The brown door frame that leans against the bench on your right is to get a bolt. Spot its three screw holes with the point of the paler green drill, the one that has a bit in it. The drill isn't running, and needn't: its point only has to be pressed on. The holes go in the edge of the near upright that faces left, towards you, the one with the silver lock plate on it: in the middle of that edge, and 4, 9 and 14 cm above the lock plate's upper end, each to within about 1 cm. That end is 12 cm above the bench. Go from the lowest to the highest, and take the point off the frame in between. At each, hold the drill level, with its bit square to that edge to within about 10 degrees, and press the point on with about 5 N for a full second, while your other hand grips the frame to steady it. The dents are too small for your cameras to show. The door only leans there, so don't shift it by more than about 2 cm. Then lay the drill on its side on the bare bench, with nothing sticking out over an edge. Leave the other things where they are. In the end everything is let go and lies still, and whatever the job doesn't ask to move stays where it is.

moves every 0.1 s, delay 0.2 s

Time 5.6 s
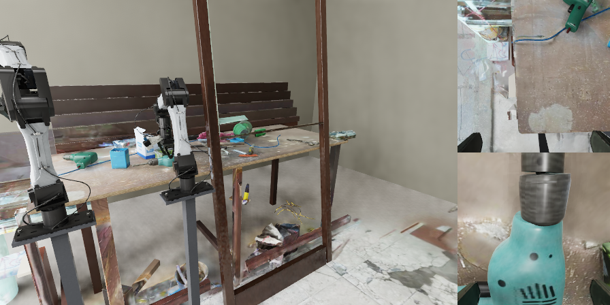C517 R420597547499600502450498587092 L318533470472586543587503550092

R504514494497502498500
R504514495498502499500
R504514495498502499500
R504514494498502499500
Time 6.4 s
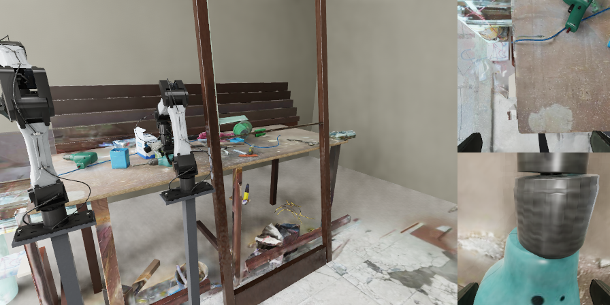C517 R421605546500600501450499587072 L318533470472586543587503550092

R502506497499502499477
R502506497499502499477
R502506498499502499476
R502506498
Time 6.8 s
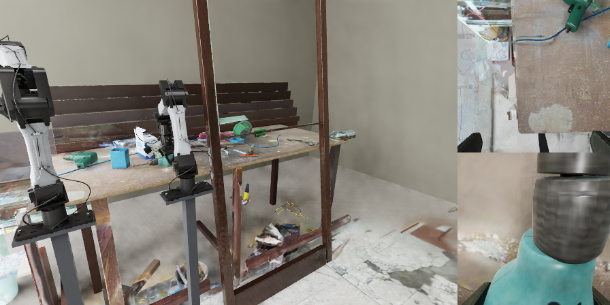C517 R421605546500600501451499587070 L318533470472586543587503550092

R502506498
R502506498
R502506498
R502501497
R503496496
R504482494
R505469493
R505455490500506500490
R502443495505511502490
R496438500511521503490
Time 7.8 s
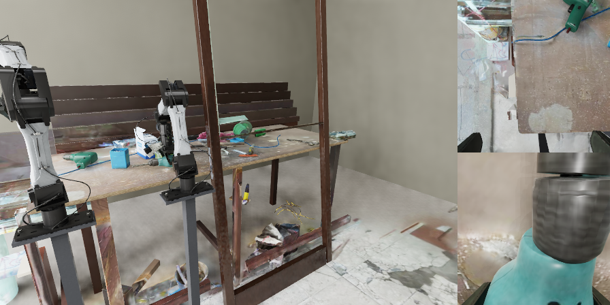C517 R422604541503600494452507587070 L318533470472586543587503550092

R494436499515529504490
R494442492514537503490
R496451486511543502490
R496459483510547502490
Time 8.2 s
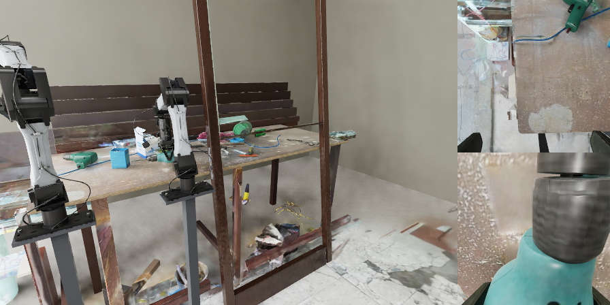C517 R422594536504600493473508596070 L318533470472586543587503550092

R496465481508550501490
R494471480507551501490
R492475481506551501490
R489477483507551501490
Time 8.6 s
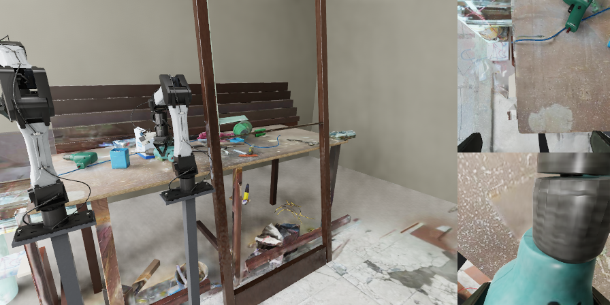C517 R418589531504600495517504598070 L318533470472586543587503550092

R488477483506552501490
R488477484506552502490
R489478484506553502490
R488479484506552502490
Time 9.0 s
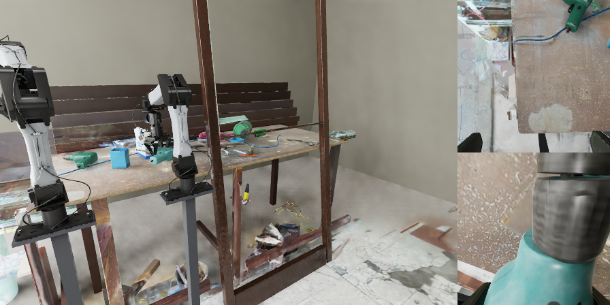C517 R413589527505600495555501583070 L318533470472586543587503550092

R486480484506552502490
R483482486506552503490
R481484487506552503490
R479487489506552503490
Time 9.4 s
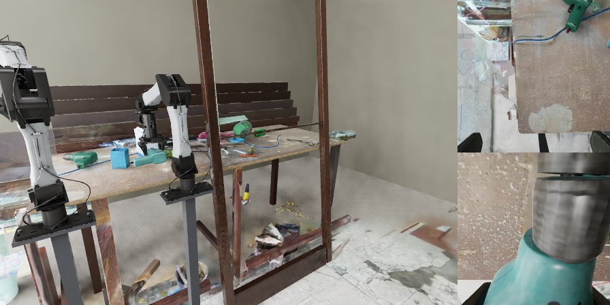C517 R407589523506600495590496543070 L318533470472586543587503550092

R478490490506552503490
R476492491505552503490
R476494491504553503490
R475494492504552503490
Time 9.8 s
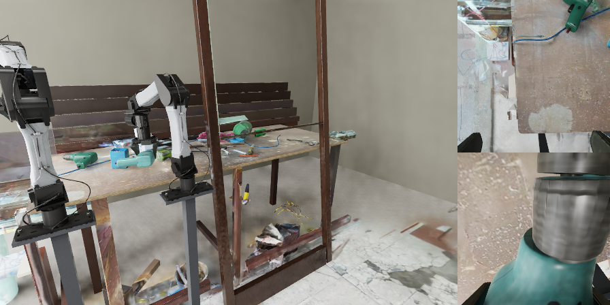C517 R402590520506600496600494503070 L318533470472586543587503550092

R473493493505550504490
R475496495505543505490
R476499497505537506490
R482503500504527506490
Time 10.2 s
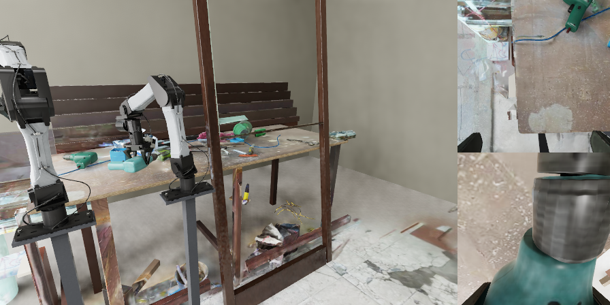C517 R397595516508600495590490458070 L318533470472586543587503550092

R489509499503518505490
R495510499502510503490
R495508500502505504490
R494503502502503505490
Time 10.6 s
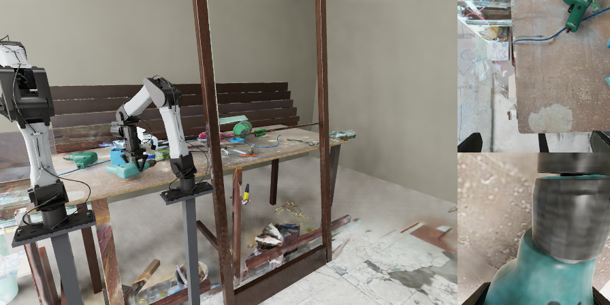C517 R393603515506600496576493435070 L318533470472586543587503550092

R494500503503502505490
R496502503502502504490
R496503503502502503490
R496503502502501503490
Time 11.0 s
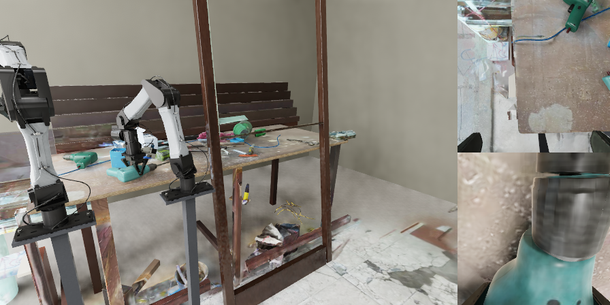C517 R393605515505600497575494434070 L318533470472586543587503550092

R496503502502501503490
R496503502
R497503502
R497503502
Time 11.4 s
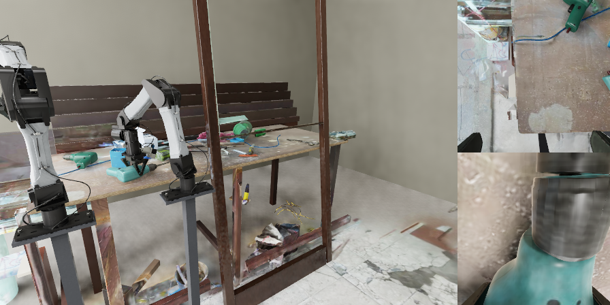C517 R393605515504600497575495434070 L318533470472586543587503550092

R497503502
R497503502
R497503502
R498501501500501501523
R500499500500500500523
R500498500500500500517
R502496499
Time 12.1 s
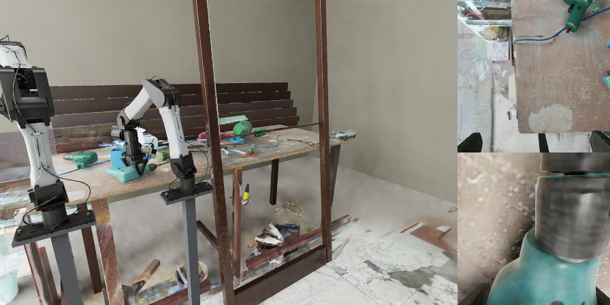C517 R392605515503600497575496434083 L318533470472586543587503550092

R501490500
R501485500
R500470500 L504502502500502500500
R497455503 L508504504500504500500
R496440504504500507500 L518511510501509500500
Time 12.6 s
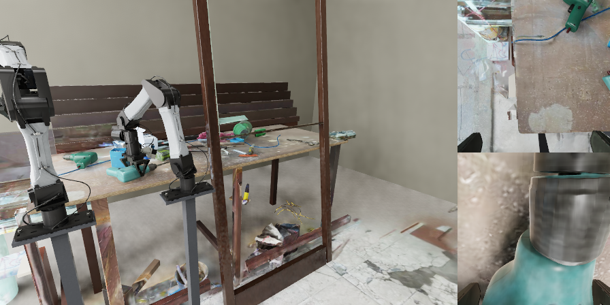C517 R393605515505600496575493434091 L318533470472586543587503550092

R496430504506500510500 L527513515502514501500
R501424503509500514500 L538516518503519501500
R505424503510499517500 L544518521504522501500
R514425501512499519500 L547520522504523500500
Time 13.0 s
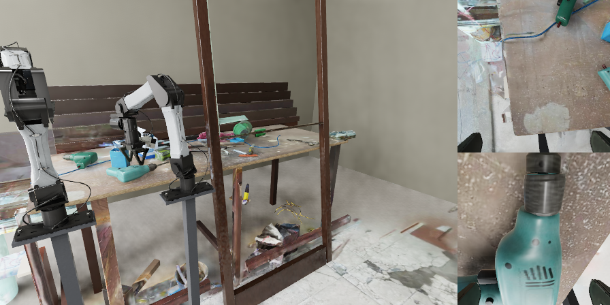C517 R394589514503600497575496434091 L323538473476586545591503541092

R520426501513499519500 L548521522504524499500
R529429502514498519500 L548522522503524499500
R535432503515497518500 L549522522503524499500
R542437502517495516500 L549522522503524499500
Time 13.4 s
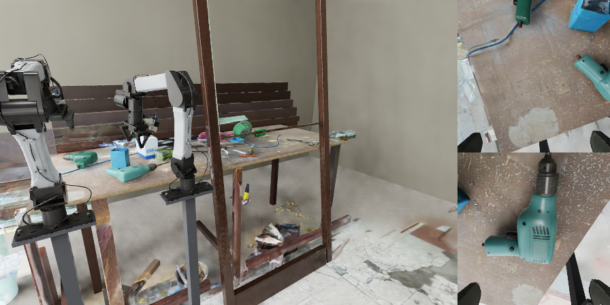C517 R399564513482598510574520436091 L339548482490585552599503514092

R545441501519494514500 L548522521504524499500
R549448501521493510500 L548521520503524499500
R551454501523492507500 L549522520503524498500
R551462502524491502500 L549524522502525498500
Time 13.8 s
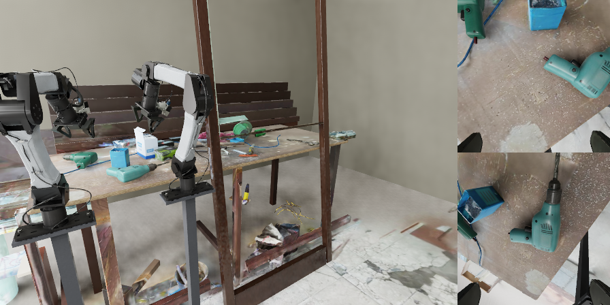C517 R413545514466591526570542442091 L354556490503583556599504489092

R550468501525490497500 L549528521500525498500
R546474500524489491500 L549528520500525499500
R544477499524488488500 L549527520501525499500
R541482499522488484500 L545525517501523499500
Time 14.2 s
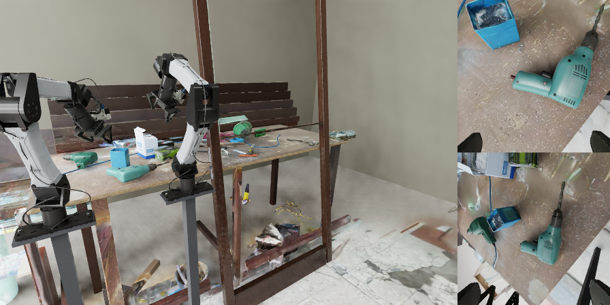C517 R428535515464582543569555453091 L367563498516582556594504467092

R538483497521487481500 L541523515501522499500
R534485495519487478500 L531517510500517498500
R532487495517487476500 L524512506500513498500
R531488494515488475500 L515505503501509498500
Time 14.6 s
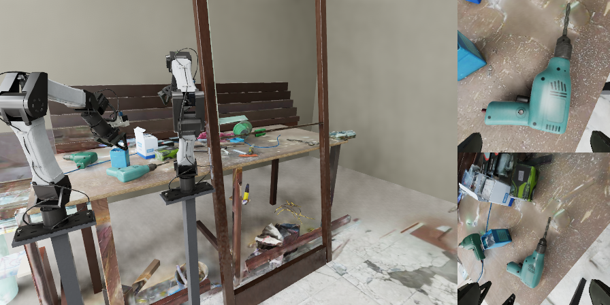C517 R442531517474578558579551466091 L380571505528581552585505447092

R531489494513489474500 L511501502501506498500
R529489492511488473500 L508501501501504498500
R527489492509488472500 L507501501500503498500
R523489491508488473500 L507501500500503498500
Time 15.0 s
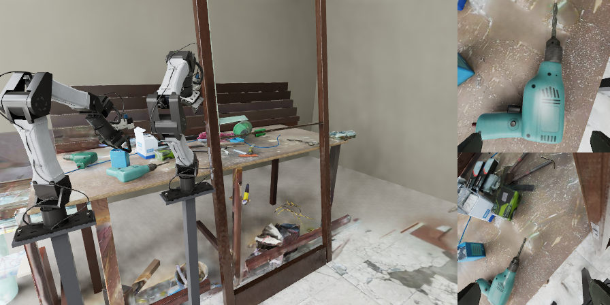C517 R455529518493575566591532473091 L383573506531581550581505441092

R520490491506489474500 L507501500500503498500
R512491491505490479500 L507501500500503498500
R506492493504491484500 L507501500500503498500
R501492494504493489500 L507501500500503498500
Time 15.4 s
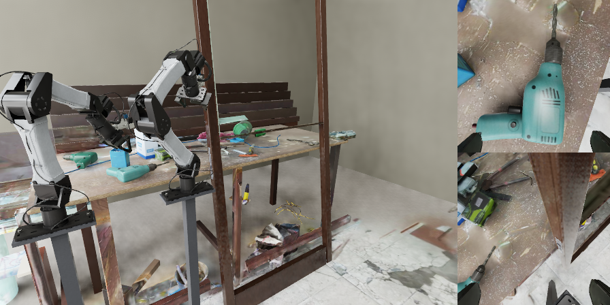C517 R463529517505573568597513478091 L383573506531581550581505441092

R498493495503495493500 L506501500500503498500
R496493495503497495500 L505501500
R497493495504498497500 L503501500
R498493494504500497500 L503501500
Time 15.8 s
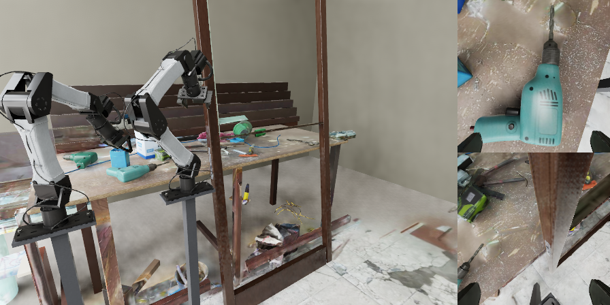C517 R464529516508572569599505484091 L384573506533580549580504440092

R497493494504499497500 L502501500
R496494495503499498500 L502501500
R497494495503499498500 L502501500
R497494495503500498500 L502501500
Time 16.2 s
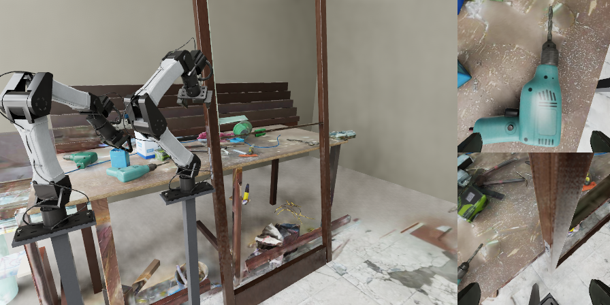C517 R464529516508572569599504484091 L384573506533580550580504440092

R496494495503499498500 L502501500
R497494495503500498500
R498494495503500498500
R498494495503500498500
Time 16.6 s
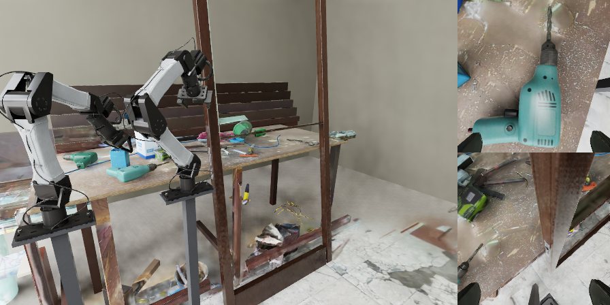C517 R464529516508572569599504484091 L385573506534580549579504439092

R497494495503500498500
R497494495503499498500
R497494495503500498500
R496494495503499498500
R497494495503500498500
R498494495503500498500
R498494495503500498500
R497494495503500498500
R497494495503500498500
R498494495503500498500
R498494495503500498500
R497494495503500498500
R497494495503500498500 L503509503
R497494495503500498500 L507518507
R498494495503500498500 L511530509498500501500
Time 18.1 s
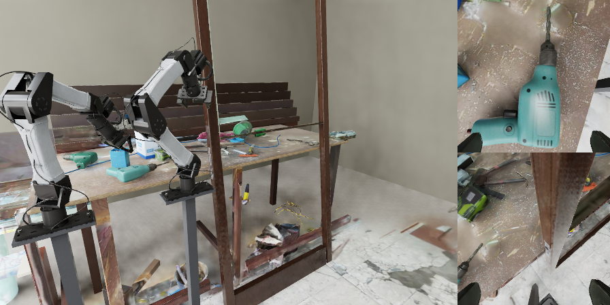C517 R464529516508572569599504485091 L385573506534580550579504439092

R498494495503500498500 L513536511497500501500
R497494495503500498500 L511535511497498502500
R497494495503500498500 L507537509497497502500
R498494495503500498500 L503536507498496502500
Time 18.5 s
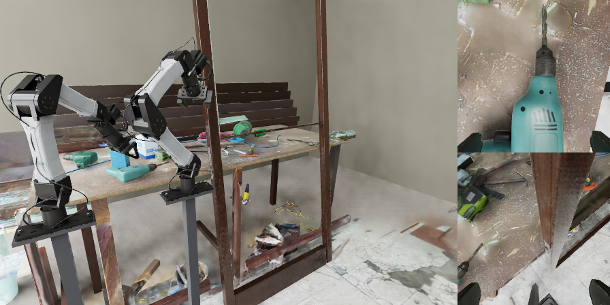C517 R464529516508572569599504485091 L390582510536579549576504436092

R498494495503500498500 L499529504498495502500
R497494495503500498500 L497526501498495502500
R497494495503500498500 L495521501499495502500
R497494495503500498500 L495520500498496502500
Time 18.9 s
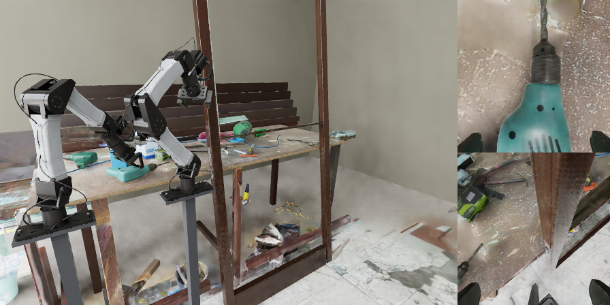C517 R464529516508572569599504485091 L393594512536580548576504435092

R498494495503500498500 L494519499498496502500
R498494495503500498500 L495513501499496501500
R497494495503500498500 L495511501499496501500
R497494495503500498500 L495509501499496501500
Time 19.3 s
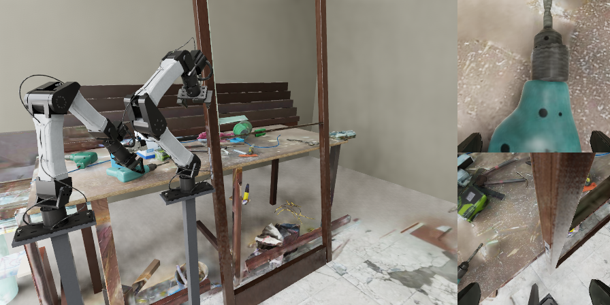C517 R464529516508572569599503485091 L393600512535581548577504436092

R497494495503500498500 L495510501499496501500
R498494495503500498500 L495510501499497501500
R498494495503500498500 L495509501499497501500
R497494495503500498500 L495507501499497501460
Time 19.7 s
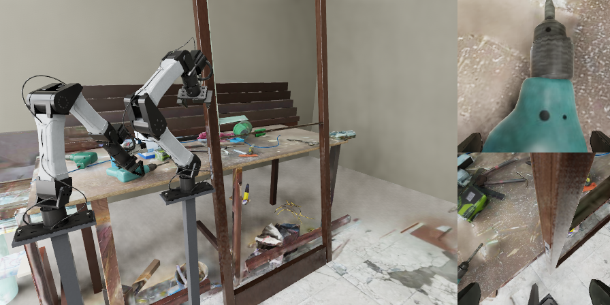C517 R464529516508572569599503485091 L393603512535580548577504436092

R497494495503500498500 L495507499498497501460
R498494495503500498500 L495508498497497501476
R498494495503500498500 L495508497497497501477
R497494495503500498500 L495508497497497501477
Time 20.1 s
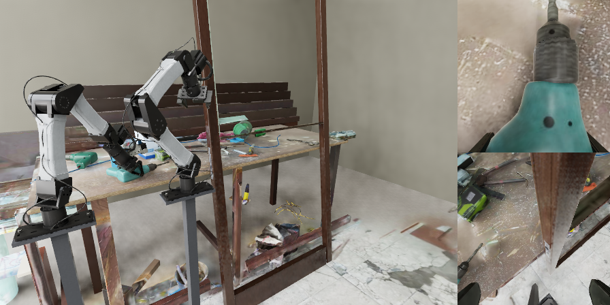C517 R464529516508572569599503485091 L393603513535580549577505436070

R497494495503500498500 L495508497497497501477
R497494495503500498500 L495508497497497501490
R498494495503501498500 L495508497497497501490
R498494495503501498500 L495508497497497501490
R498494495503501498500 L496507497497497501490
R499494495503501498500 L496507497497497501490
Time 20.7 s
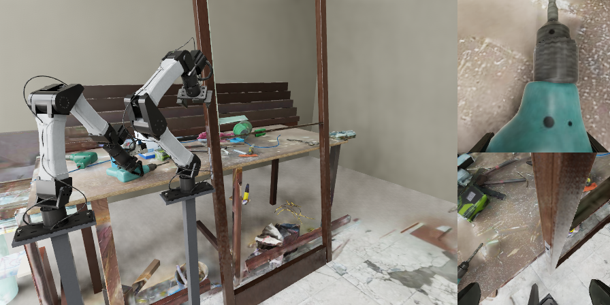C517 R464529516508572569599504485091 L393603513535580549577505436070

R499494495503501498500 L495507497497497501490
R499494495503501498500 L495507497497497501490
R498494495503500498500 L496507497497497501490
R498494495503500498500 L496507497497497501490
R498494495503500498500 L495507497497497501490
R498494495503500498500 L495507497497497501490
R498494495503500498500 L495507497497497501490
R497494495503500498500 L496507497497497501490
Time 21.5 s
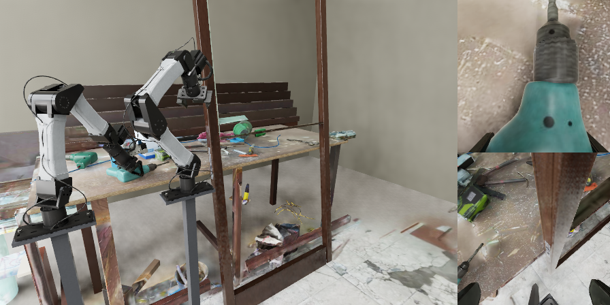C517 R464529516508572569599504485091 L393603513535580549577505436070

R497494495503500498500 L496507497497497501490
R498494495503500498500 L496507497497497501490
R498494495503501498500 L496507497497497501490
R497494495503500498500 L496507497497497501490
R498494495503501498500 L496507497497497501490
R499494495503501498500 L496507497497497501490
R499494495503501498500 L495507497497497501490
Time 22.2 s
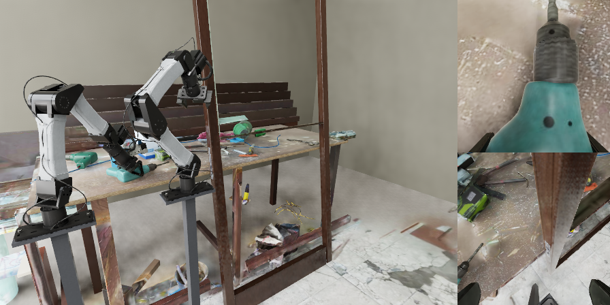C517 R464529516508572569599504485091 L393603513535580549577505436070

R499494495503501498500 L496507497497497501490
R498494495503500498500 L496503497497497501490
R498494495503500498500 L496499497497497501490
R498494495503500498500 L496488498498497501490
R498494495503500498500 L496476499498497501490
R498494495503500498500 L496458500
R497494495503500498500 L498440505503498500490
R497494495503500498500 L505423514509500499490
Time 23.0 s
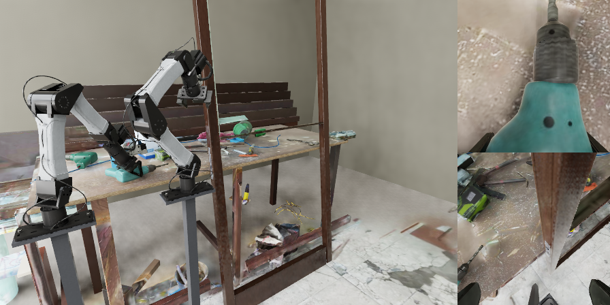C517 R464529516508572569599503485091 L392603509533585541578501437070

R498494495503500498500 L512407525516502497490
R498494495503501498500 L526393533522506495490
R498494495503500498500 L538384534525510493490
R498494495503501498500 L551386531526514491490
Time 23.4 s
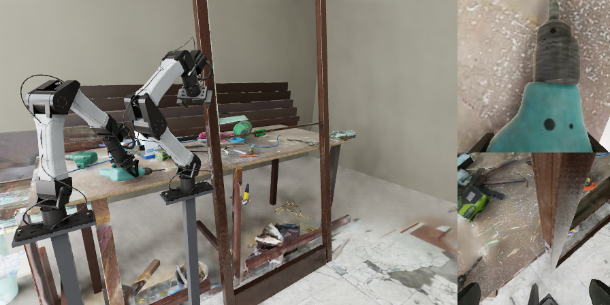C517 R464529516508572569599503485091 L391600503529592528578494438070

R498494495503500498500 L557393524525517489490
R498494495503501498500 L559408518523518489490
R498494495503501498500 L559421514521518488490
R499494495503501498500 L552437513519516489490
